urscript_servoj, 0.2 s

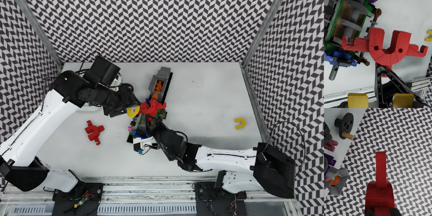R joints 66 74 32 31 36 -106, 242 1 210, 85 50 -16, -6 40 92, 14. L joints -39 85 101 -75 14 -56, 241 62 297, 22 -51 -83, 16 -82 55, 57. Camera -119 -39 880, 52 -1 -85, -1 -100 1
servoj([1.1555, 1.2874, 0.5641, 0.5488, 0.6229, -1.8588]) # right
rq_move(221) # right
servoj([-0.6773, 1.4912, 1.7673, -1.3107, 0.2467, -0.9793]) # left
rq_move(117) # left

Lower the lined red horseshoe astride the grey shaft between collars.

rq_move(255) # right
servoj([-0.7242, 1.6307, 1.9075, -1.3283, 0.1108, -0.8968]) # left
rq_move(216) # left
